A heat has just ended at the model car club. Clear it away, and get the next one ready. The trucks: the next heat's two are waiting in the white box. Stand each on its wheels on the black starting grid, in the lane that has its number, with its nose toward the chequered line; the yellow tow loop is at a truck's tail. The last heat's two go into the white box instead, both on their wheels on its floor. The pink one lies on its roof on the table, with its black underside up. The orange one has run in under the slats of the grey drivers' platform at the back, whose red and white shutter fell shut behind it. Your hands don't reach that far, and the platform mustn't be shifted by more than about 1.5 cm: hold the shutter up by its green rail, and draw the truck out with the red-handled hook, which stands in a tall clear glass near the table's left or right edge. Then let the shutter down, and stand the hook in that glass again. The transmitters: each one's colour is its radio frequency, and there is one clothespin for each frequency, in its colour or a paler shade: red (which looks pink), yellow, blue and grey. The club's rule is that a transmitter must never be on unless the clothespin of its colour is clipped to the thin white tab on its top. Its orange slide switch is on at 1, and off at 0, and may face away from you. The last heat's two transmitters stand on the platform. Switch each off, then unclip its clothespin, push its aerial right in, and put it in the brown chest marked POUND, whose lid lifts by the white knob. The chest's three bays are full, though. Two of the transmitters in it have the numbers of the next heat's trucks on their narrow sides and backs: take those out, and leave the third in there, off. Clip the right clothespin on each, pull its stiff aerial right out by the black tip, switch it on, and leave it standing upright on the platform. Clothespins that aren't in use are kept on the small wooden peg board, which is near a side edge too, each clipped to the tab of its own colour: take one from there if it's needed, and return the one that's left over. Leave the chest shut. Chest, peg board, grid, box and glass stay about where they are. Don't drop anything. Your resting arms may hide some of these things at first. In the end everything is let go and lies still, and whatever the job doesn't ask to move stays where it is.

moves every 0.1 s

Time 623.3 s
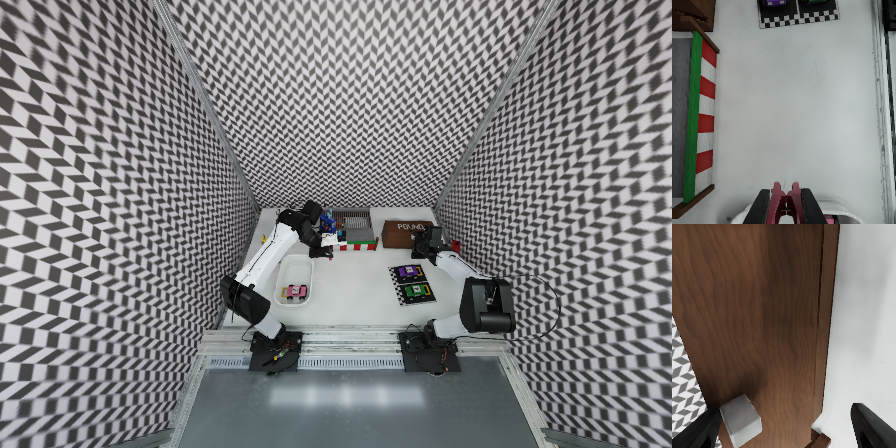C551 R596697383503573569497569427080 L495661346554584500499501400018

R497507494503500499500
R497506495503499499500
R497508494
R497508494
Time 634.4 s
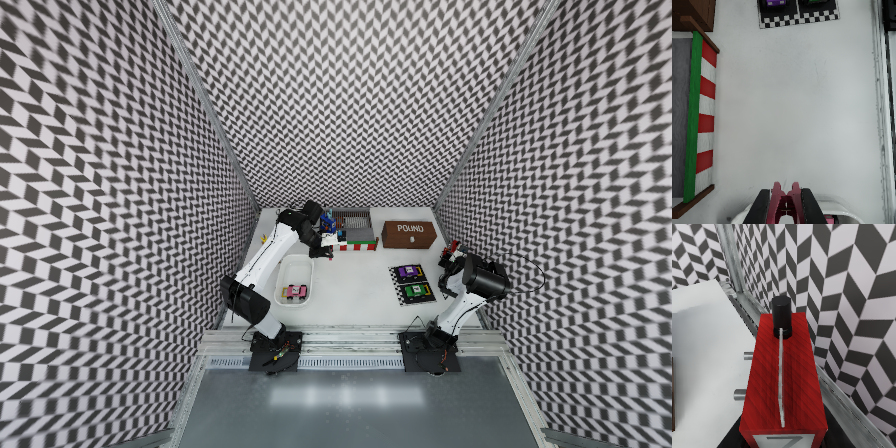C551 R647708375549530582586500449034 L495661346554584500499501400018

R490465488503496498490
R484467484503492498490
R478466478502490499490
R473460479503486497490
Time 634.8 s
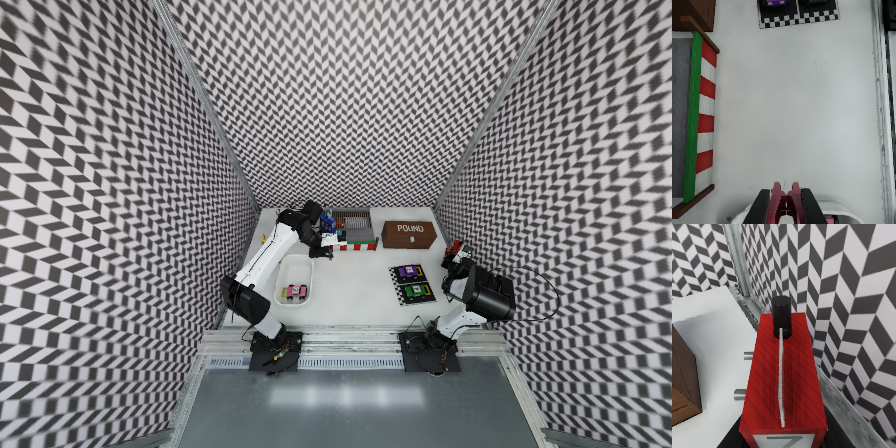C551 R643699369545530584588502452034 L495661346554584500499501400018

R469460481504483496490
R466467479502481497490
R472480484500484498490
R467484485500482498490
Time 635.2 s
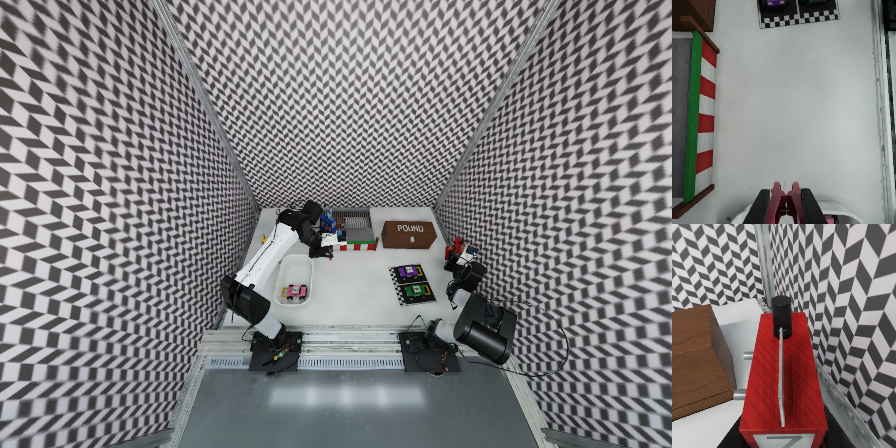C551 R636688363535527590593502464034 L495661346554584500499501400018

R461486485499479498490
R459486483500478498490
R454485485501476498490
R450490487501474498490
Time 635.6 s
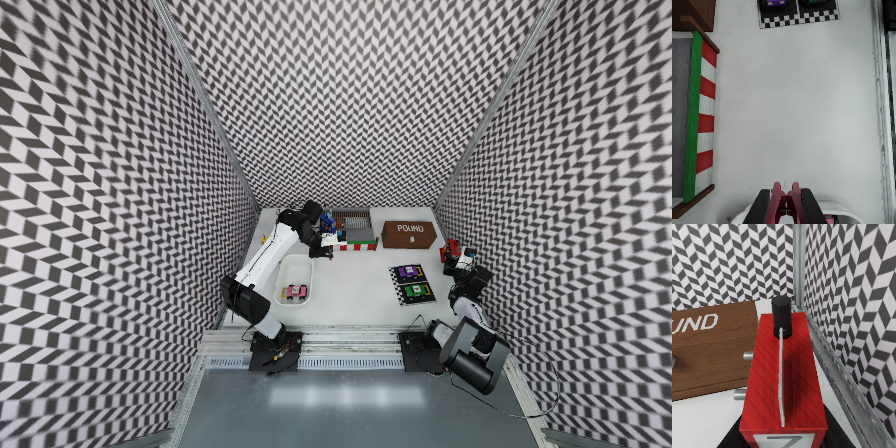C551 R626683358519527594598501480034 L495661346554584500499501400018

R455498490500476499490
R453501490500475499490
R451500491501474498490
R457498492502478497490
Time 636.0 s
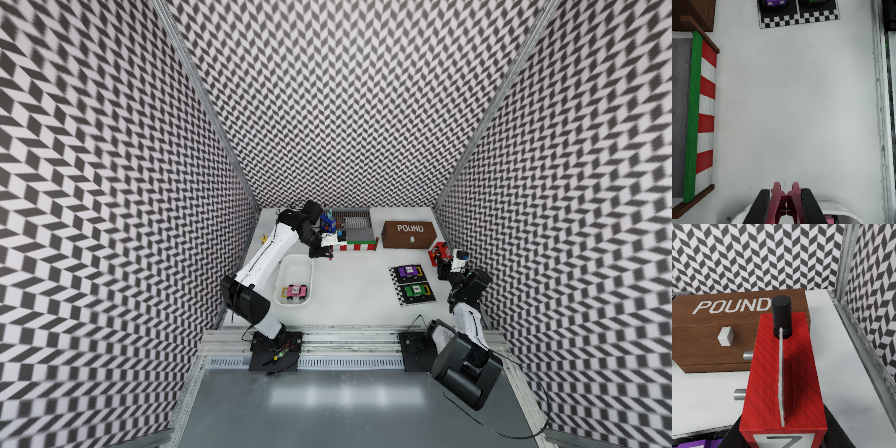C551 R615684355499529596600503500034 L495661346554584500499501400018

R454496492503476497490
R449497492503474497490
R455497493503477498490
R453497491504476498490
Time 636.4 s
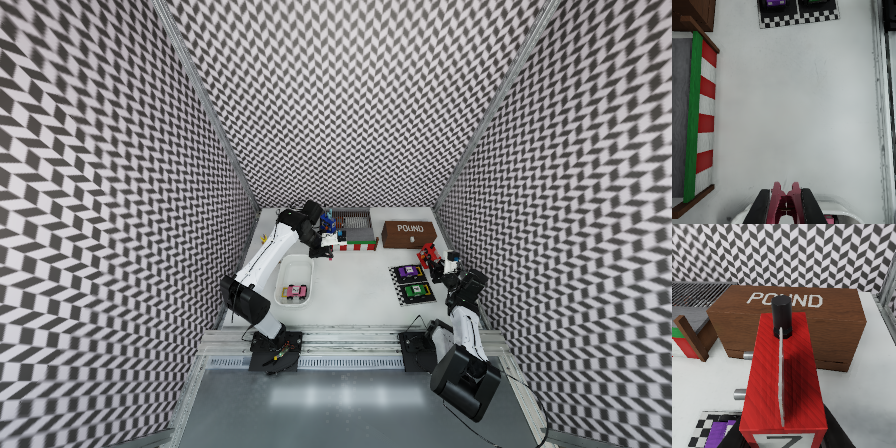C551 R603684353481529594598503519034 L495661346554584500499501400018

R452497490504475498490
R457497491504477498490
R454497490504476498490
R452497489504475498490
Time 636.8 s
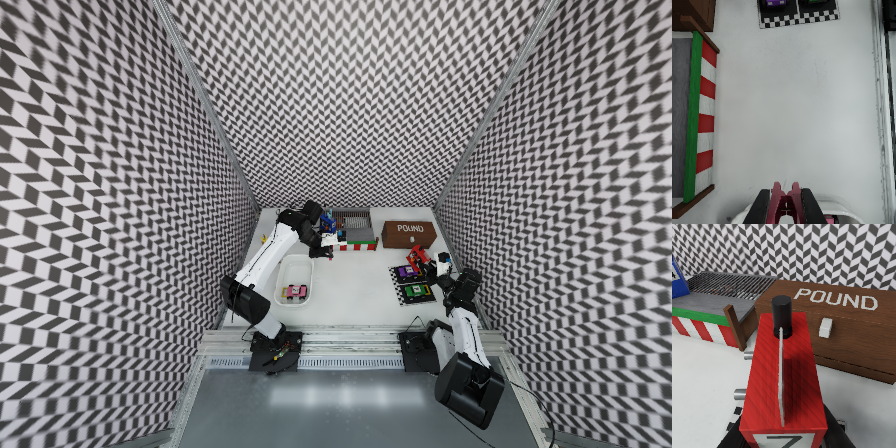C551 R592684351463530588593504537034 L495661346554584500499501400018

R458495490505478498490
R457494489505477499490
R455493489506476499490
R459493490506478499490
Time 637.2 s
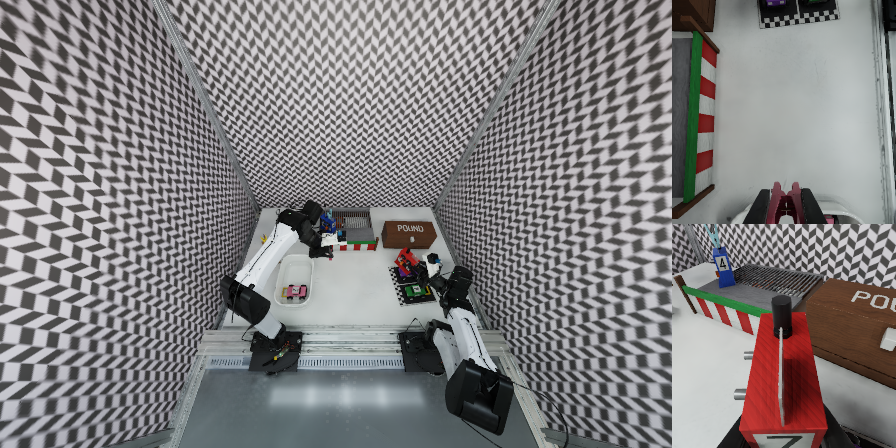C551 R579685349446530579583504555034 L495661346554584500499501400018

R458492489506477499490
R457492489506476500490
R462491490506479500490
R460488490507478500490
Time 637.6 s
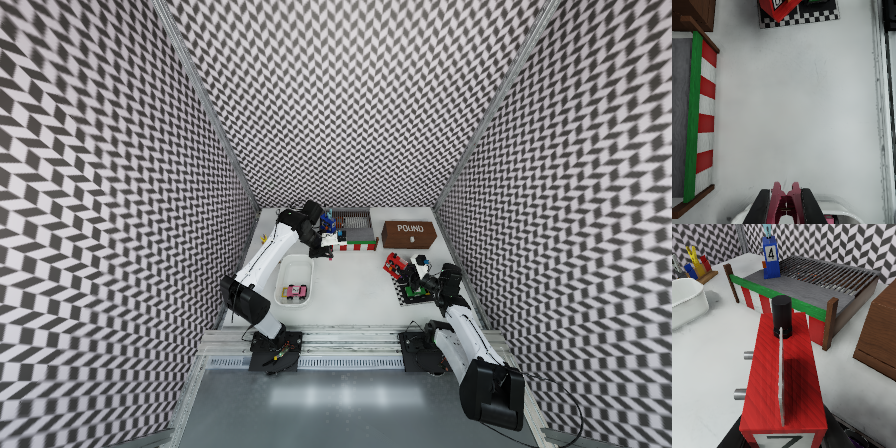C551 R567687345432532566571507570034 L495661346554584500499501400018

R458484491509477500490
R462482493510479500490
R461480495511478501490
R459479496512477502490
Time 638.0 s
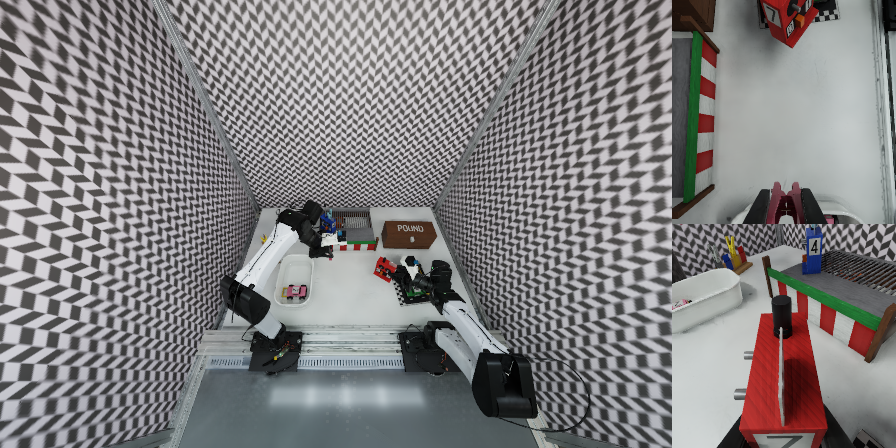C551 R556689343421533551557509582034 L495661346554584500499501400018

R463479497512479502490
R460481498512478503490
R458481500512477503490
R461482501512478504490
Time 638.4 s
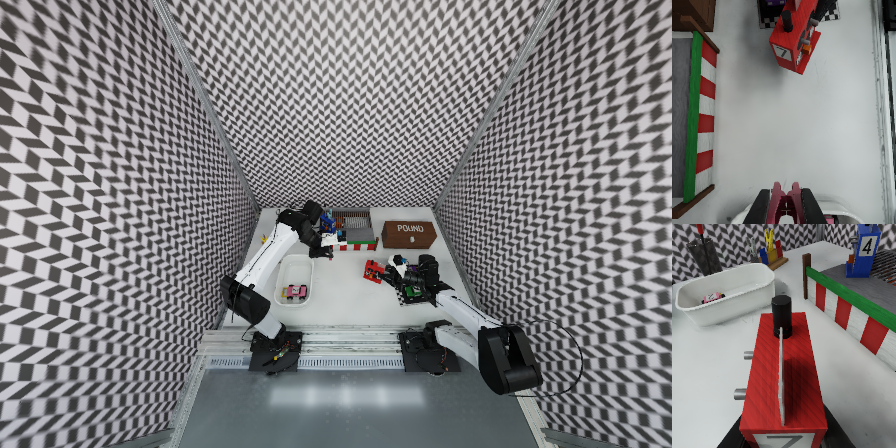C551 R544690342412534535540509591034 L495661346554584500499501400018

R461484505512478505490
R460487508513477505490
R460488508512478505490
R459490509512477506490 L514501500500499501500
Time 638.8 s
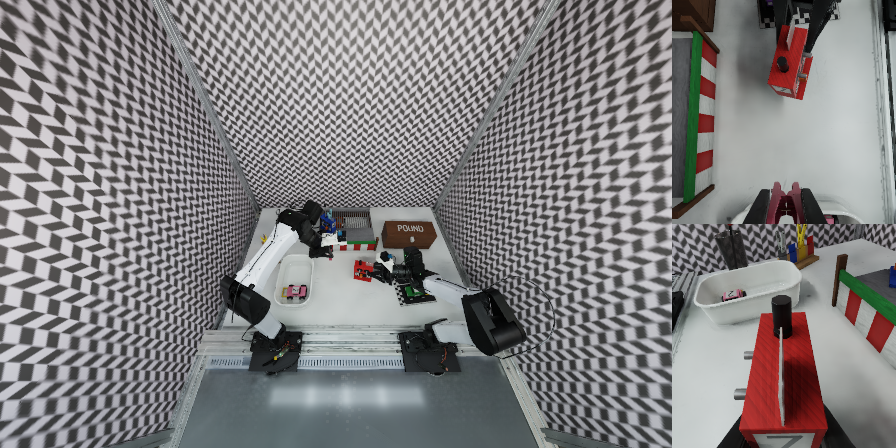C551 R533692345408534519523509597034 L495661346554584500500501400018

R459491510511477507490 L527501500500499502500
R459493510510476507490 L535500502501499503500
R471490504509482507490 L540501505501498503500
R484487497509487507490 L535501507501496503500
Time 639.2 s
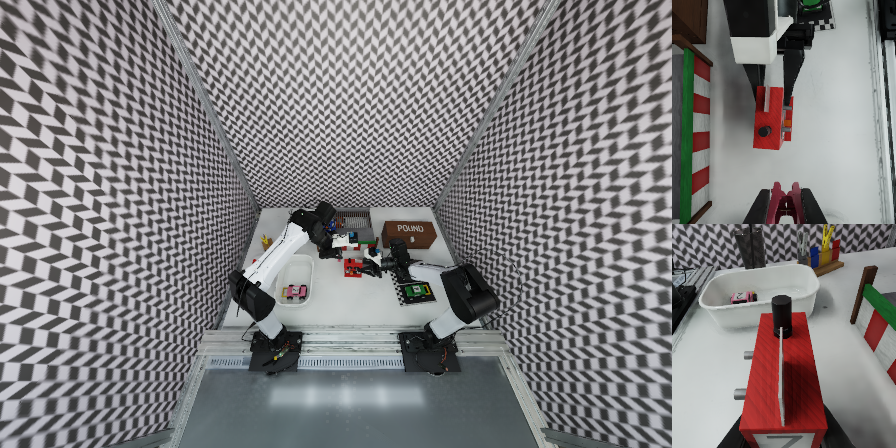C551 R523694350406532506508506599034 L506661345551586499497500400018

R493486492507491506490 L530502508501495503500
R494486493506492506490 L525502507501496502500
R494487493506492506490 L521503507501496501500
R494487493505493506490 L518503506502497500500
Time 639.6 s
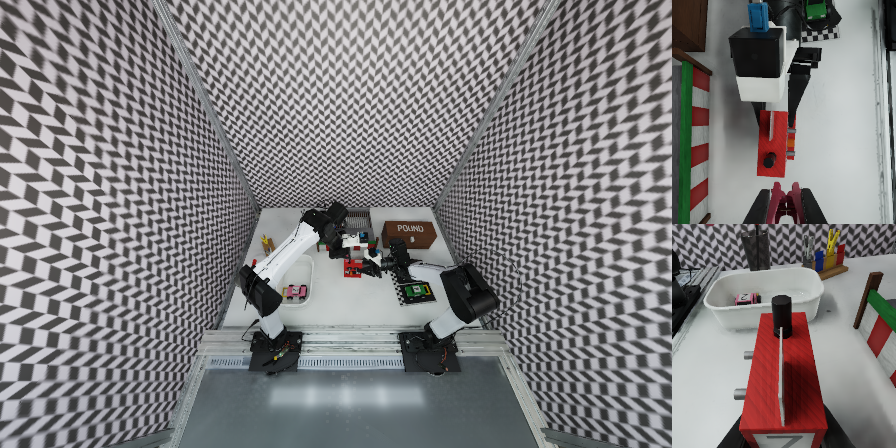C551 R523693349405531504505504600034 L513663345550587499499500400018

R495488495505494505490 L515502506502497500500
R496490496504495504490 L514501506
R498493499502497502490 L513501507
R499496500 L514502506
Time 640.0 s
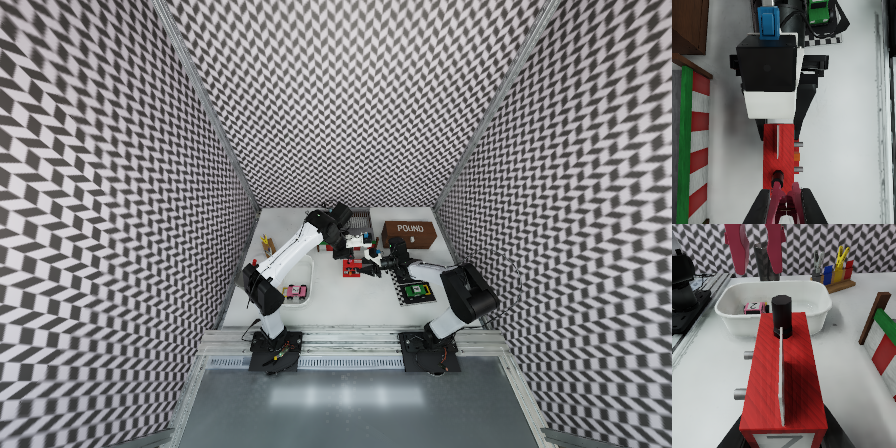C551 R522690348404527500500500600034 L516663346549587500500500400018

L514502506
R501502499 L514502505
R501503499 L512500506
R501503499 L509500506
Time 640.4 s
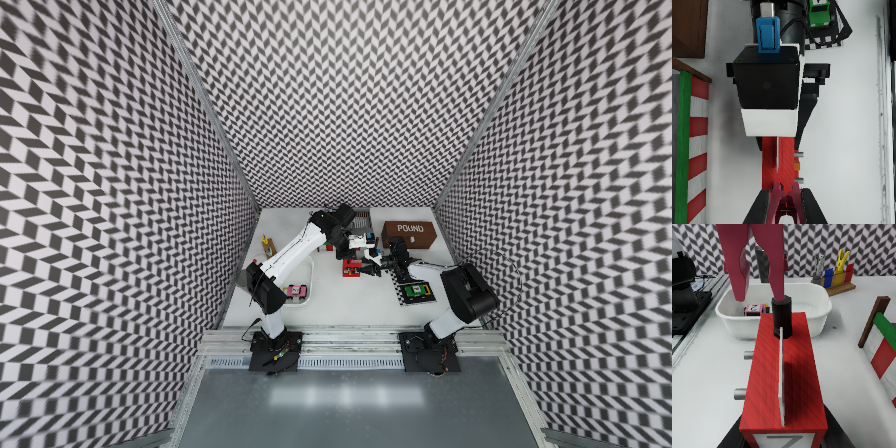C551 R522690348403526500500500600034 L518664346549587500500500400018

R501503499 L507499505
R501503499 L506499505
R501503500 L506499505
R501502500 L506499504
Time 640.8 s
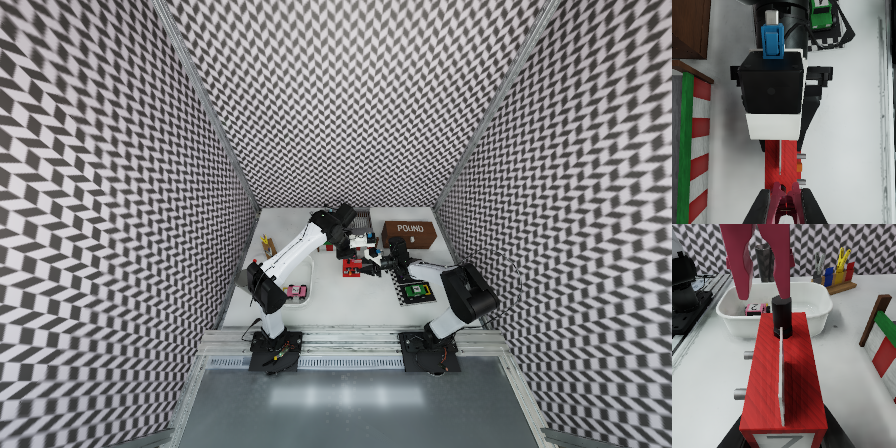C551 R522690348404526500500500600034 L519664346549587501501500400018

L504500504
L502500502
L501500502
hold
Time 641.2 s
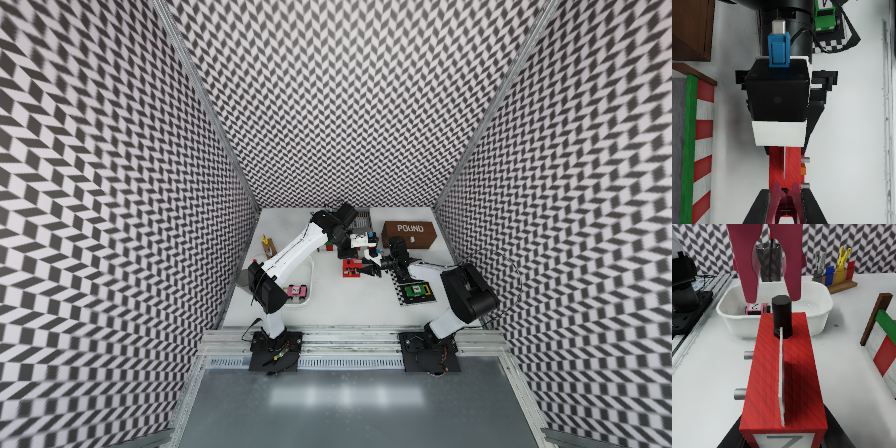C551 R522690348404527500500501600034 L520664347550587502501501400018

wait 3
L502501500
L504503500
L507504501499501499500
L509506501499501498500
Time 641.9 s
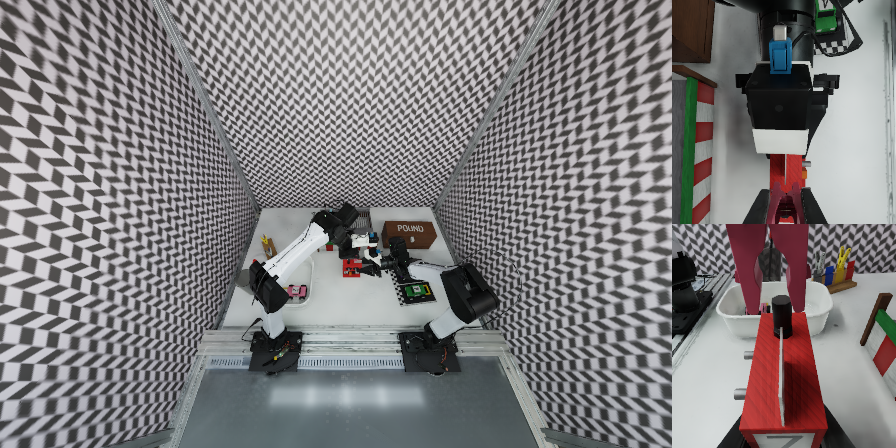C551 R522690348404527500500501600034 L521665347550587502501501400018

L507507502
L506507500
L504510498
L502514496
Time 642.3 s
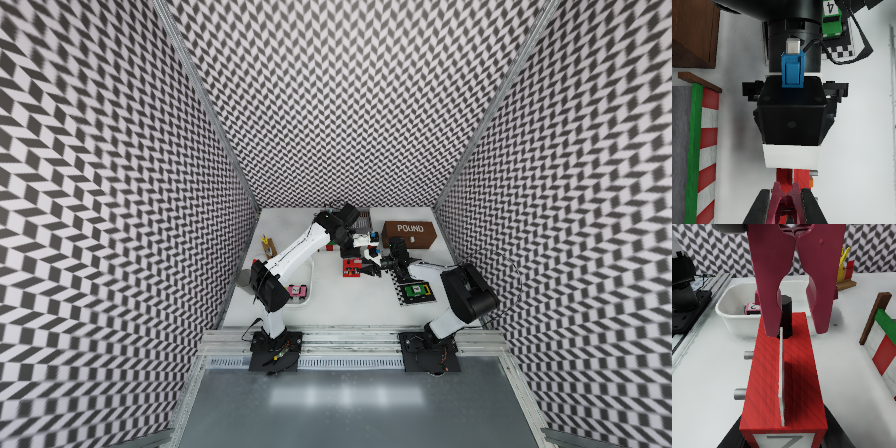C551 R522690348404527500500501600034 L523666349551586503501503400018

L501512495
L500511495
L500509496
L499509495
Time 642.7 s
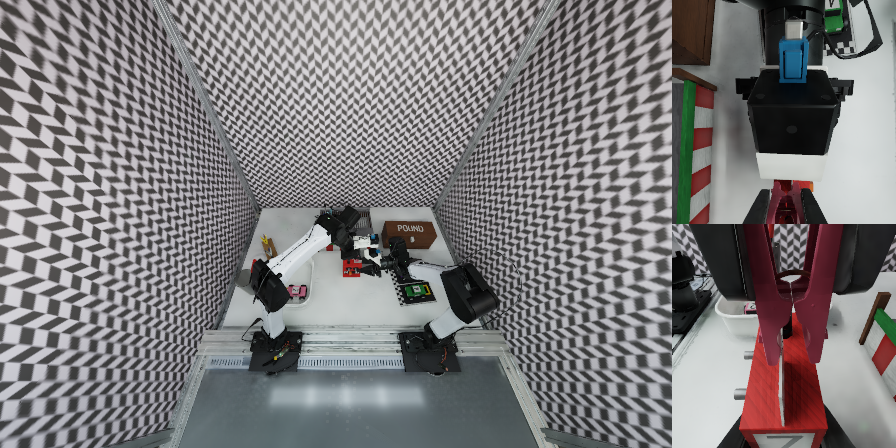C551 R522690348404527500500501600034 L523669349550586502501502400018

L499505495
L499502496
L499501496
L499500496
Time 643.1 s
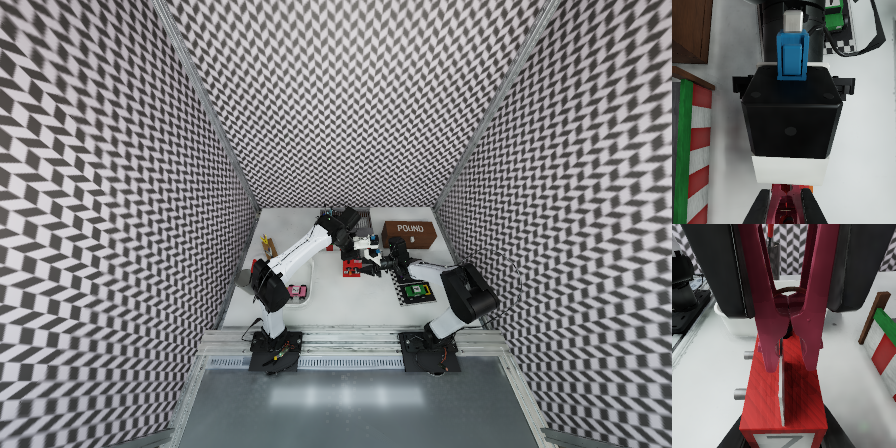C551 R522691348404527500501501600034 L523670349550587502501501400018

L499500496
L499499496
L499497496
L499495497
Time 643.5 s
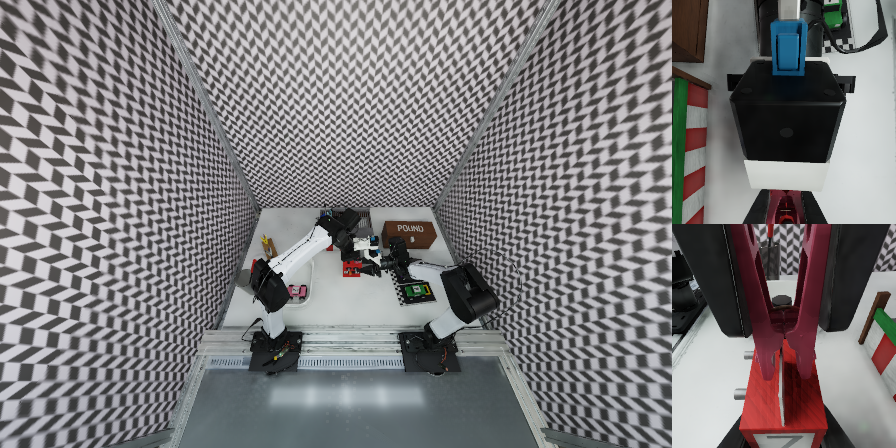C551 R522691348404527500501501600034 L523671348550586501501501400018

L499495497
L499496498
hold
hold
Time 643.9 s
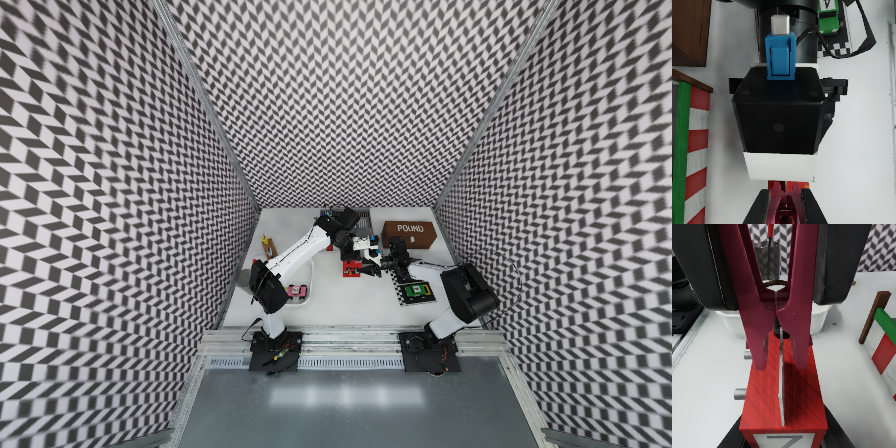C551 R522691348404527500500501600034 L523670348552586501501501400018

L499502500
L499502500
L499502500
L499502500
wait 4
L499502500500500500534
L500502500500500500534
L500501500500500500520
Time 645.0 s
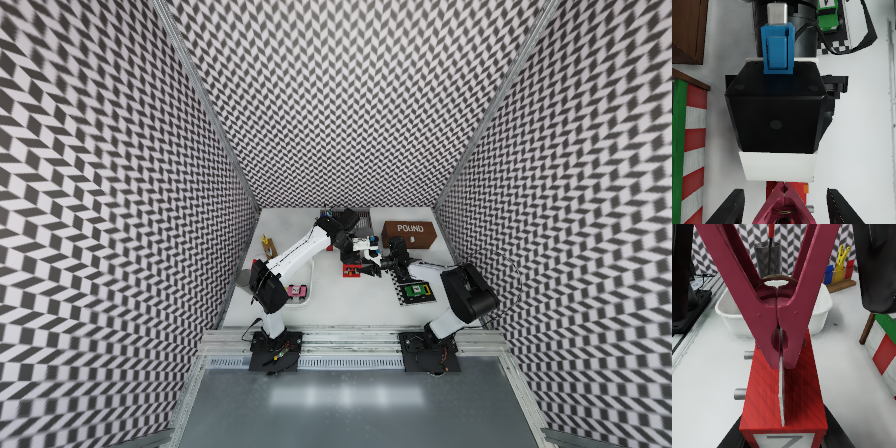C551 R522691348404527500500501600034 L523670347551586501501500400051

hold
L501498501
L501498501
L494488501
L487478501
L483474500
L481473499
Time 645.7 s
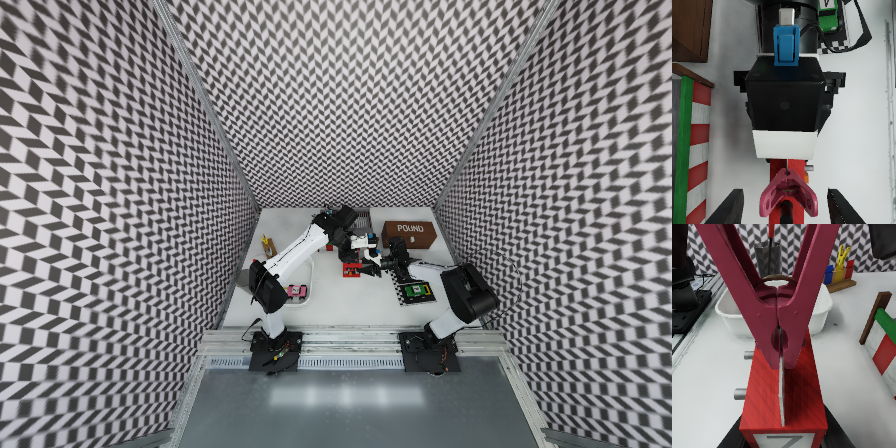C551 R522691348404527500500501600034 L520667348551586501502500400052

L477483497
L474492495
L472503496500502496500
L470513495499502493500
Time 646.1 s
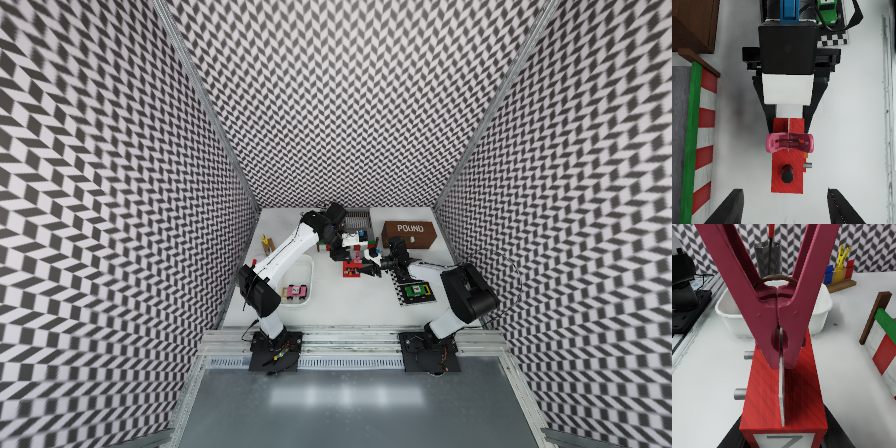C551 R522691348404527500500501600034 L511665347553585501503500400052

L480516497500502486500
L493512501503503479500
L503508504505503474496
L508505506506504472500
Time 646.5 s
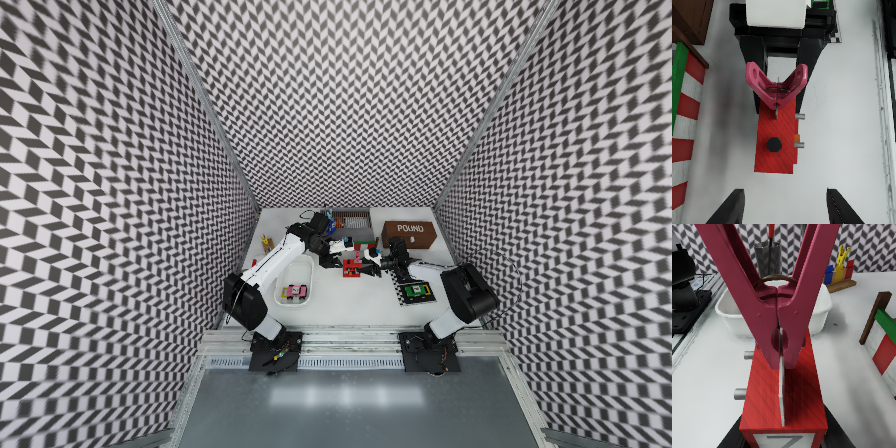C551 R522691348404527500500501600034 L504673345565576499504496400050

L509502507506503472495
L510499507506503474500
L509496506506503477500
L509491506506503483500
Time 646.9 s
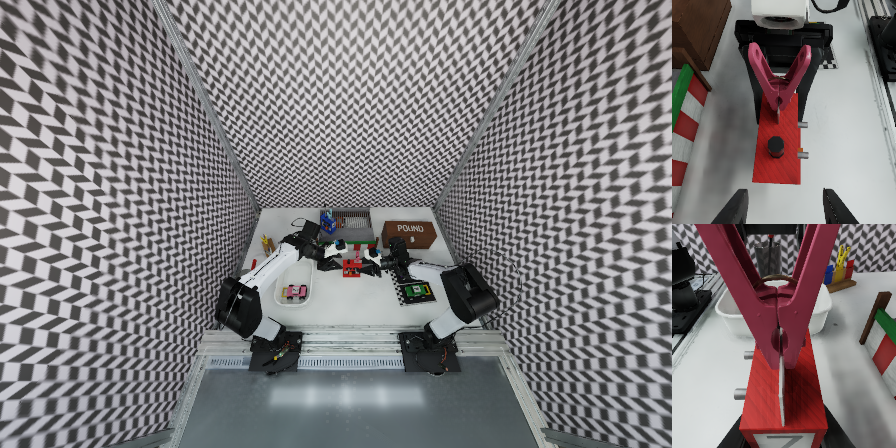C551 R522691348404527500500501600034 L505677346579561500503497400046

L507491506506502484500
L506494504505502485500
L503499502503501484500
L502500503502501485500
